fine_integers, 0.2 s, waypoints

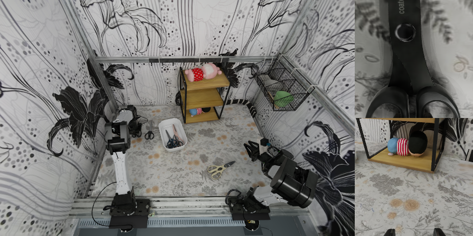R 293 -362 133, 87 47 -16, 48 -88 -2, 36. L 458 355 14, 4 1 -100, 4 -100 0, 16. Camera -128 62 893, 64 -1 -77, -1 -100 -1
29300,-36169,13264,-21073,-5174,-17814,3551,45811,35483,1380,-31360,-631,-663,1569

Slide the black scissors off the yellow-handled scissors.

29338,-36082,13298,-21053,-5310,-17795,3572,45816,35500,1463,-31245,-856,-666,2660
